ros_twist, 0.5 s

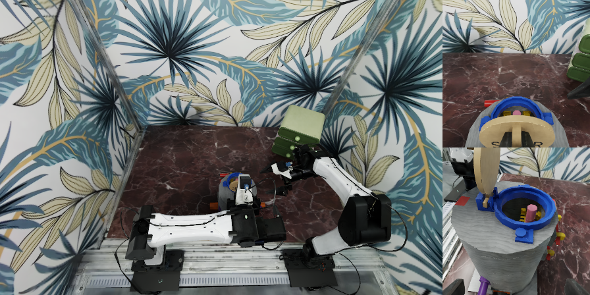R 247 -130 220, -10 92 -37, 99 13 5, 83. L 181 -13 298, 94 -1 -34, -1 -100 1, 7. Camera -99 68 890, 61 -2 -79, -1 -100 2

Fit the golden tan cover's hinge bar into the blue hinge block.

right_twist: {linear: {x: 0.000, y: 0.000, z: 0.000}, angular: {x: 0.00, y: 0.00, z: 0.00}}
right_gripper: {position: 0.084}
left_twist: {linear: {x: 0.014, y: 0.001, z: 0.002}, angular: {x: 0.01, y: 0.09, z: 0.02}}
left_gripper: {position: 0.000}
